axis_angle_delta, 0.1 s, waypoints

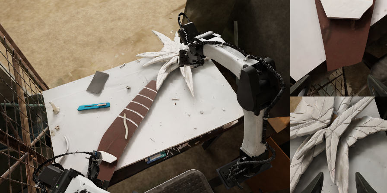R 490 -226 105, 36 -19 -91, -39 -92 4, 53. L 173 338 57, 16 -11 -98, -64 -77 -2, 94. Camera 1 204 873, 45 -20 -87, -40 -92 0

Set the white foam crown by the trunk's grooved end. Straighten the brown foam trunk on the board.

right position: 1.2 0.3 -0.8; rotation: 0.76 -0.42 0.49 1.7; gripper: 5.4
left position: -0.4 -0.2 -0.6; rotation: 0.04 0.73 -0.68 2.5; gripper: 9.4
